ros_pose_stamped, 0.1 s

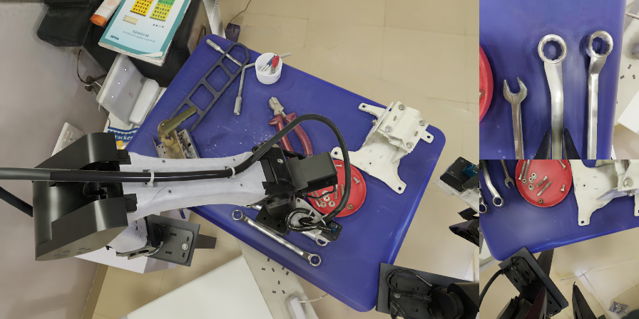R 131 -246 184, 15 22 -96, 83 -55 1, 23. L 98 11 25, -23 -22 -95, -94 31 15, 11. Camera 33 35 664, 27 16 -95, 20 -97 -10
right_pose: {position: {x: 0.1308, y: -0.2456, z: 0.1839}, orientation: {x: -0.873, y: -0.468, z: -0.122, w: 0.062}}
right_gripper: {position: 0.0233}
left_pose: {position: {x: 0.0984, y: 0.0107, z: 0.0254}, orientation: {x: 0.585, y: -0.795, z: 0.021, w: 0.157}}
left_gripper: {position: 0.0108}

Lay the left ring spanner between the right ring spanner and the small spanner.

right_pose: {position: {x: 0.1308, y: -0.2455, z: 0.1839}, orientation: {x: -0.873, y: -0.469, z: -0.122, w: 0.062}}
right_gripper: {position: 0.0239}
left_pose: {position: {x: 0.0982, y: 0.0109, z: 0.0251}, orientation: {x: 0.585, y: -0.795, z: 0.020, w: 0.157}}
left_gripper: {position: 0.0322}
